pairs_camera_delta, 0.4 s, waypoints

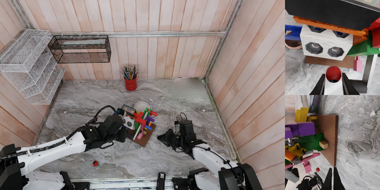R 96 236 838, -70 7 71, 53 72 45, 1. L -94 185 788, 39 7 92, 91 15 -39, 27. Camera 858, -1 -63 -77

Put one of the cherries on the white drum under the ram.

R: position x=+0 y=+0 z=+0 rotation rx=+0.0 ry=+0.1 rz=+0.1 grip=+1 | L: position x=+7 y=-19 z=-6 rotation rx=+3.4 ry=+2.1 rz=-2.0 grip=-2
